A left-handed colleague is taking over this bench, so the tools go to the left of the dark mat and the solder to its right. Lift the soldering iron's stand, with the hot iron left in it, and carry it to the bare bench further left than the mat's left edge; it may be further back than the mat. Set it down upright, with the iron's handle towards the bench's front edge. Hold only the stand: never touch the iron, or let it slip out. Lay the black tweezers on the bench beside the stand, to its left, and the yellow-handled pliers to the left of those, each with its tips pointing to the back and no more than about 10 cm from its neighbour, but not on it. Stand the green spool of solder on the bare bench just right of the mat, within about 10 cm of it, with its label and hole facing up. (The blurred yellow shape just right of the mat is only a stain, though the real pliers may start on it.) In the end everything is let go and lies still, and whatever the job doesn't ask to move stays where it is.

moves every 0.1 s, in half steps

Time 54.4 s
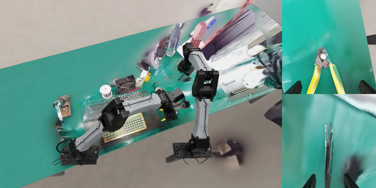C562 R581719406513598514577499436042 L553718331539592503512498401082

R504520513 L494520511
R504518515502504500500 L494522511
R504512517 L494522511504496503500
R502512516 L494524511504496503500
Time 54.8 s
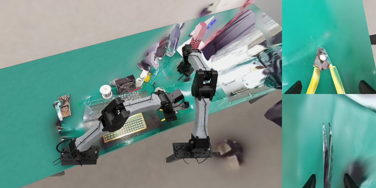C562 R581723406513598512576498435042 L553720331539592503512498401082

R502512514 L494524513504496503500
R502512512 L494524513504496503500
R503518508 L494524513504496503500
R503524505 L494524511504496503500
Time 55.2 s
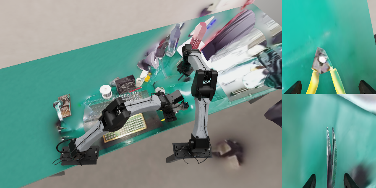C562 R581723408513598515576500435042 L553723331539592503512498401082

R502528502 L494524511504496503500
R502530500 L492526511503496505500
R500500500 L500500500500500500500
L500500500
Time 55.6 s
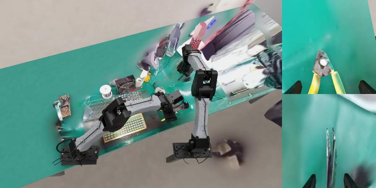C562 R582723408513598515576500435042 L554723331541591503512498401083

R500500500
hold
R500502502
R500506502
R499512504
R500518502
R500522502
R500528500
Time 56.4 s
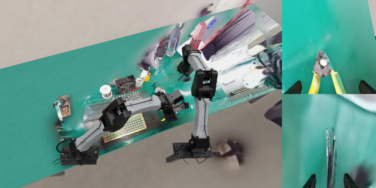C562 R582723408513598515576500435042 L554723331540591503512498401083

R500534500
R500500500
hold
R500500500
hold
R500498502502500500460 L498500500500500500460
R500500502502500500460 L498500500500500500460
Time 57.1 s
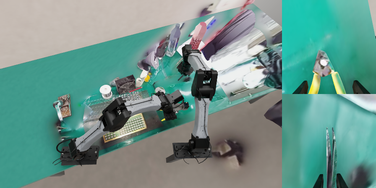C562 R582723408513598515576500435016 L554723331540592503512498401058

R500500502502500500480 L498500500500500500460
R498500502500500500489 L498500500500500500460
R500500500500500500489 L498500500500500500460
R500500500500500500489 L498500500500500500460
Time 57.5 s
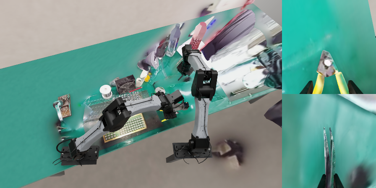C562 R582723408513598515576500434012 L554723331540592503512498401051

R499492504 L498492500
R499484504 L498484500
R499460504 L498462500
R499438504 L498438500
R498426502 L502416500
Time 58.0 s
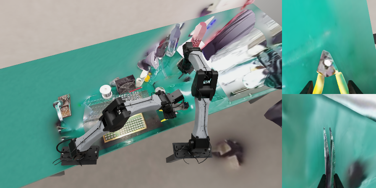C562 R582718409513598516575501434012 L553721331538593502512498401051

R499424496 L508404503503500494490
R499444490 L506416503503500494490
R500460488 L502432500
R500480488 L500450500
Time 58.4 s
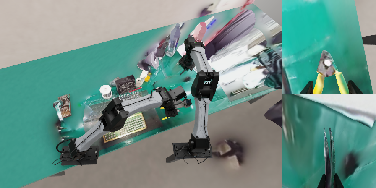C562 R582709409513598517575501434012 L554714331538593502512497401051

R499490492 L502458500
R499498494 L506460503503500492490
L509458505503500490490
L511458506505500491490
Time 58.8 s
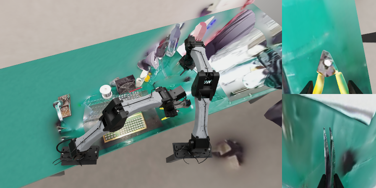C562 R582709408513598515575500434012 L553714330536593501512497401051

L511458506505500491490
L511458506505500491490
L513458508506500489490
L513456506506500489490
L513458508506500489490
L513458508506500489490
L513458508506500489490
L513458508506500489490
L513458508506500489490
L513458506506500489490
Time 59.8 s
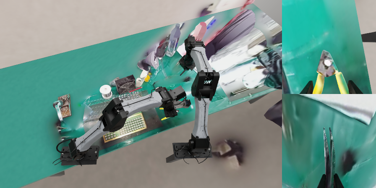C562 R582709408513598515575500434012 L552714330536593501512497401051

L513458506506500489490
L511462506505500491490
L509470505503500492490
L508478503503500494490
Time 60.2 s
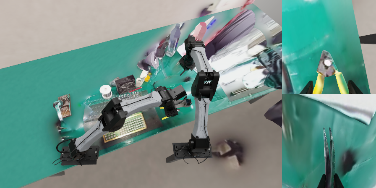C562 R582709408513598515575500434012 L553711331538592502512497401051

L507478505503500494490
L505478505
L508478503503500494490
L507478505503500494490
L508478503503500494490
L508478503503500494490
L506480503
L506480503
L493476507503496494490
L481472509503492494490
R495498489500496500490 L443464517503480496490
R493496479500492500490 L414456523503468496490
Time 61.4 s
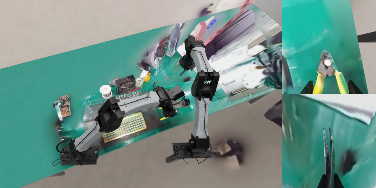C562 R582711407513598513576499434012 L546709329537593502516496401051

R481490445500482500490 L380448540505454497490
R472468422506472501490 L361442556506446497490
R457440403514460502490 L355444559508442497490
R444426406520450503490 L351448557506440497490
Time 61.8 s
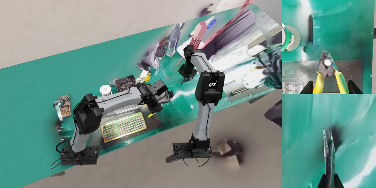C562 R579711390513599509582494443012 L525700335536593511537497407051

R437436401520444505490 L348456552506440499490
R436452394515444506490 L346462548504440501490
R437466384511444506490 L342464547504440503490
R437470381509444507490 L339468543503440505490
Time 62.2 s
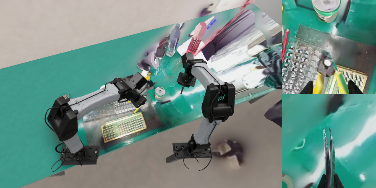C562 R571704370509598515594496465012 L502692342534591523562497422051

R431472382509442507490 L328474531501442506490
R425476383507444507490 L319480522499442508490
R408490389505444507490 L315486513497444510490
R395504393503446506490 L311488509495446509490
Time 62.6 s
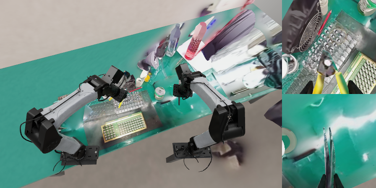C562 R560700352504598519600497492012 L475685347526591533582497443051

R382518399501450506490 L312492503495446509490
R374526404501454506490 L312496499493448509490
R371528410501458506490 L315496495493452507490
R373530412501462506490 L319498496491454507490
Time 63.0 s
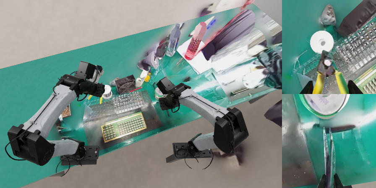C562 R539704335498598518597498523012 L444680351514590541596498472051

R391538425503470506490 L321498492491456507490
R408552435501476504490 L330498491489458505490
R441574456500486502490 L332492489492462503490
R463584473502492502490 L336484492494464501490
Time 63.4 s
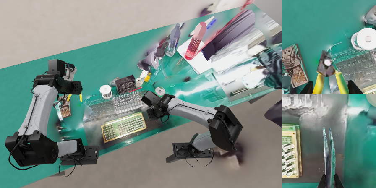C562 R525711325494598517593499538012 L413678350501591541600499501051

R483578490 L339492482496468501490
R488566498503500505490 L341506470494470499490
R489544505505500507490 L345518453492474499490
R490530503505500507490 L345520449494476499490
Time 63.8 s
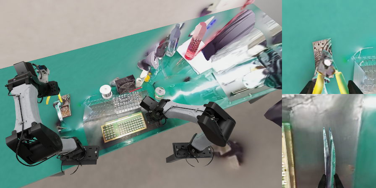C562 R523721324494598517593499538012 L385677344491592539597499524051

R494518499 L353530450496482499490
R498512498 L359542453496484497490
R501510494500500500520 L370564460498492500490
R505512491498500500520 L375580469502496500490
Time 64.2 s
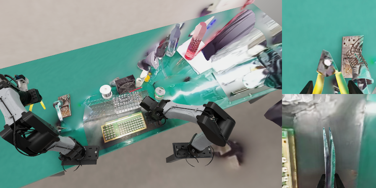C562 R522721325492598519593500537022 L362684335488593535593498537051

R505502491498498498517 L388596475
R505492491 L398612476502502502490
R507466491 L426622482
R505440493 L443622490
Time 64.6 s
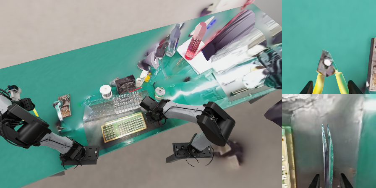C562 R523720325494598518593499537030 L347700330487593534592498539051

R518414502502500502500 L466618497504506503490
R535400507503502505500 L479614503504504503490
R575408514502506502500 L489602505
R606420520500508498500 L491588505
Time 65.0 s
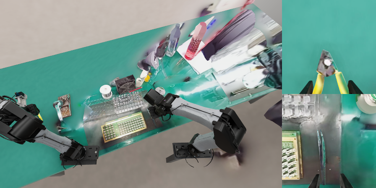C562 R528705329491597522595501533030 L345716329488593535593498538051

R624430523499508496500 L491564505
R626434521496504497500 L494548503
R622436521498502500500 L498534502
R618436522498498502500 L502530498
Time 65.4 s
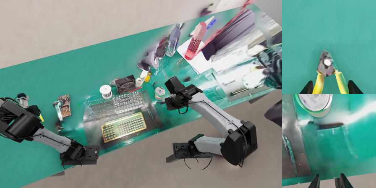C562 R550695336497597524598498520030 L343720331485592536593501538051

R612436521499496504500 L509528495
R606436522499494504500 L513530494499502494490
R585446516499492506500 L515530492497502494520
R563456511499488506500 L515530492497500492520
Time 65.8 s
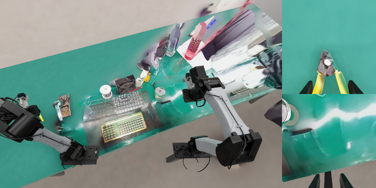C562 R570685342500597526599497512030 L342720331484591537593501537060

R530476500499486506500 L513520492497500492518
R508490497497486506500 L514510490497500492500
R493498493497486508500 L514488490497500492500
R488498496499490508500 L514468490497500492500
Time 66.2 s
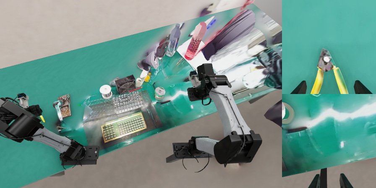C562 R574683342499597524599497516030 L343720331485592537593500537069

R488498498501492508500 L509452493
R488498500501494506500 L507446495
R490498501501494506500 L509466491
R490498501501494506500 L514490490497500494500
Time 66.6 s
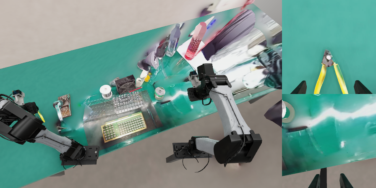C562 R574683342499597524599497517030 L342712331484591537593501537069

R490498501501494506500 L516506488497500492500
R490496501501496506500 L512508489497500494500
R490496501503496506500 L509506491
R490496501503496506500 L509506491
R490498501503496506500 L509506491
R490498501503496506500 L509506491
R490498501503496506500 L509506491
R490498501503496506500 L509506491
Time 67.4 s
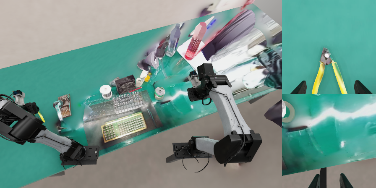C562 R574683342499597523598497517030 L343712331485592537593500537069

R490498501503496506500 L507506493
R490498501503496506500 L507504493
R494498501501498504500 L505504495
R496498499 L505504497
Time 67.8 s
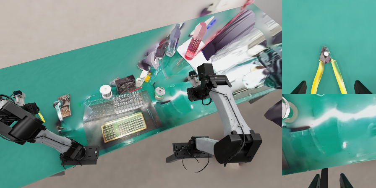C562 R573683342496597524598499518030 L344712330486592536593499537069

L502504498
L502502498
L502502498
L502502498
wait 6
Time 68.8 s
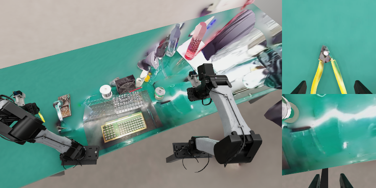C562 R573682342496597524598500518030 L344712330487592536593499537069

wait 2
L504490501
L506476501
L516440504
L523406511498500500500
L543372524494500499489
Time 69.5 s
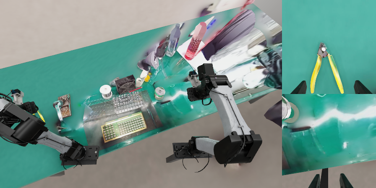C562 R573682342496597524598500518030 L346701331487592537593499536065

L567362529488498496489
L605378530479496491481
L626396523472492486487
L644428524472490486487
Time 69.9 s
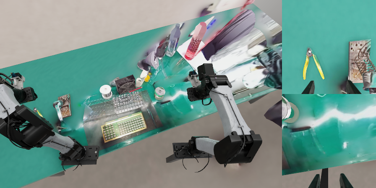C562 R573682342496597524598500518030 L360682340489594533595500532045

L650450524474488486494
L660476528479484491500
L659488536484482496500
L655500529490480501500
